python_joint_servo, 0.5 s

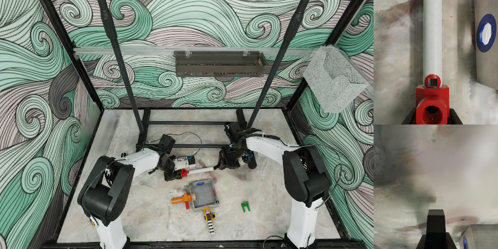R joints 23 118 81 -50 -22 103, 344 -97 44, -6 38 -92, -99 -17 0, 14. L joints -23 106 60 -30 23 53, 311 96 33, 5 -46 -89, -98 -17 3, 30. Camera -52 74 844, 63 -1 -78, -1 -100 1
right.servo_j([0.403, 2.052, 1.410, -0.868, -0.379, 1.796])
right.gripper.move(0.014)
left.servo_j([-0.399, 1.855, 1.056, -0.524, 0.400, 0.928])
left.gripper.move(0.030)

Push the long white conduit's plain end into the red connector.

right.servo_j([0.417, 2.049, 1.412, -0.859, -0.417, 1.797])
right.gripper.move(0.000)
left.servo_j([-0.432, 1.877, 1.079, -0.480, 0.439, 0.917])
left.gripper.move(0.000)
